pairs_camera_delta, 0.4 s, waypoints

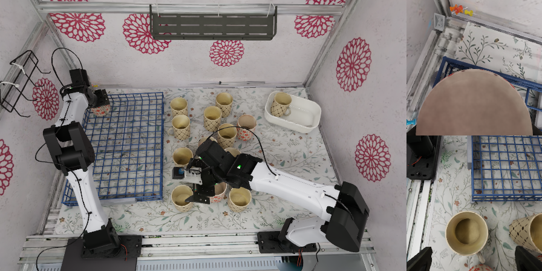R -49 163 766, -67 39 63, -6 -88 48, 91. L -481 -150 1054, -20 -3 98, 94 -30 18, 81. Camera 913, 1 -52 -85

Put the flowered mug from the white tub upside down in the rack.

R: position x=+17 y=+19 z=+21 rotation rx=-3.4 ry=+7.0 rz=-3.4 grip=+1 | L: position x=+1 y=+0 z=-4 rotation rx=+0.0 ry=+0.5 rz=+0.0 grip=-40
